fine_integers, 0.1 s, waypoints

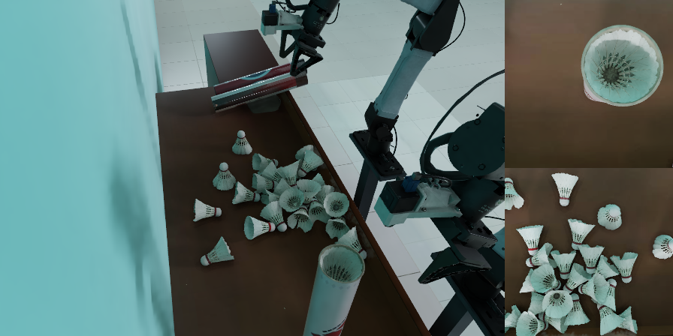R 274 -283 446, 46 -2 -89, -2 -100 2, 92. L 275 272 447, 50 -2 -86, 0 -100 2, 92. Camera 552 524 875, -17 -72 -68, -97 23 0
27429,-28325,44584,30327,-266,7334,9220,27511,27197,44669,30140,5,8121,9220

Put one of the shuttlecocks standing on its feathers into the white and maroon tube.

28647,-31727,39715,30514,657,6541,8304,27391,27310,40850,27686,-1956,11576,9220
